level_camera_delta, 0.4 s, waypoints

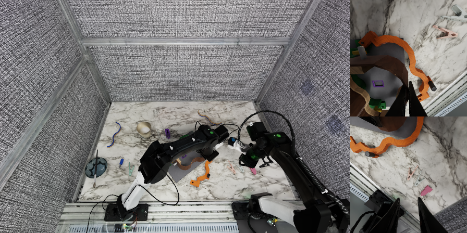R 328 724 320, -13 99 11, 64 0 77, 33. L 168 780 371, 14 99 9, 59 -1 -81, 4. Camera 880, 0 77 64, 100 0 0

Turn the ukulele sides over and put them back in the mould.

R500500501500500500501 L499499501499499499496
